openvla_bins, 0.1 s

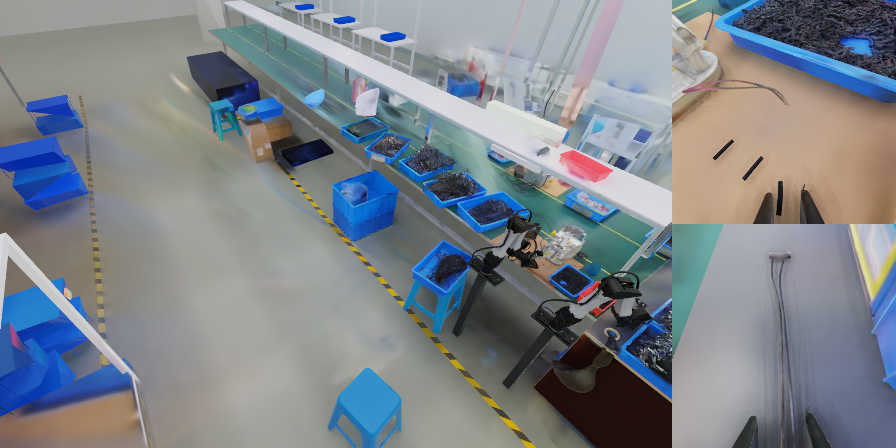R 1609 516 1858, 68 12 72, 55 57 -61, 25. L 1271 268 2145, 83 55 9, -38 68 -63, 14. Camera 1645, 0 -74 -67

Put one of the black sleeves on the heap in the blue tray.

128 128 128 128 128 128 69 128 126 128 129 126 128 19
